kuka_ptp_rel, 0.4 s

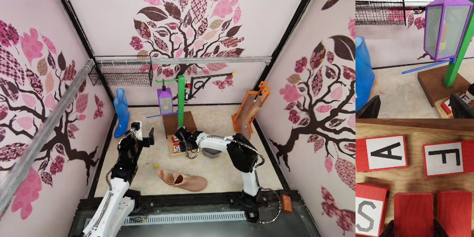R joints 49 117 82 -36 14 33, 327 7 50, 38 7 -92, 23 -97 2, 41. L joints -13 41 33 1 -3 0, 304 243 297, 98 -17 -14, -17 -99 0, 89. Camera -137 84 911, 64 -3 -77, -4 -100 0

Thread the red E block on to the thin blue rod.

R: PTP_REL {A1 0.03, A2 0.05, A3 0.22, A4 0.09, A5 -0.05, A6 0.05}
R: GRIP(0.0)
L: GRIP(90.3)
